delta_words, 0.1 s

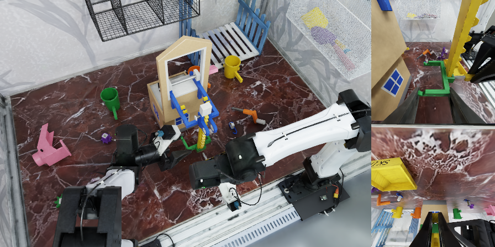R 76 745 299, -20 88 42, -90 0 -44, 12. L -6 735 367, 87 26 42, 43 2 -90, 52. Camera 857, 0 86 51, 100 0 0

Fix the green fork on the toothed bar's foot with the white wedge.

R right 0 tipaway 0 close 12 L up 3 away 1 tipaway 0 close 41
